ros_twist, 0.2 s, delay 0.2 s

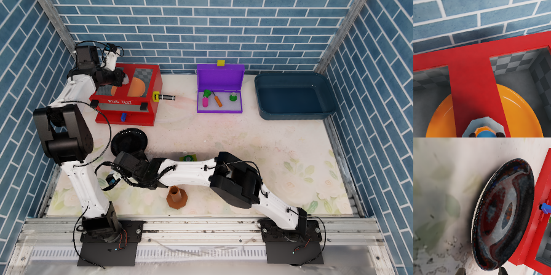R 249 250 58, 63 42 -65, 55 34 76, 22. L 585 336 165, 74 -21 -64, -27 -96 0, 15. Camera -118 -8 833, 51 -1 -86, -1 -100 1

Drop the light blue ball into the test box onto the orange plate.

right_twist: {linear: {x: 0.000, y: 0.000, z: 0.003}, angular: {x: 0.00, y: 0.00, z: 0.00}}
right_gripper: {position: 0.021}
left_twist: {linear: {x: 0.000, y: 0.000, z: 0.000}, angular: {x: 0.00, y: 0.00, z: 0.00}}
left_gripper: {position: 0.009}
